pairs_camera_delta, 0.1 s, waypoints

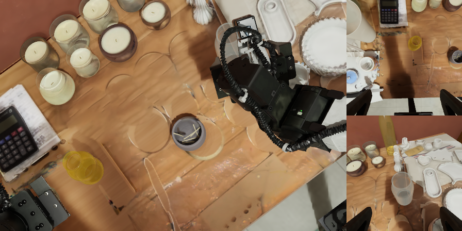R 131 -112 799, -12 -61 78, 95 -29 -8, 94. L -221 146 657, -5 -5 100, 82 -57 1, 93. Camera 919, -22 -33 -92

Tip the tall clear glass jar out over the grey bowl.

R: position x=+28 y=-18 z=-71 rotation rx=-16.6 ry=+5.2 rz=-9.9 grip=+1 | L: position x=+0 y=+0 z=+0 rotation rx=-0.2 ry=+0.1 rz=-0.2 grip=+1
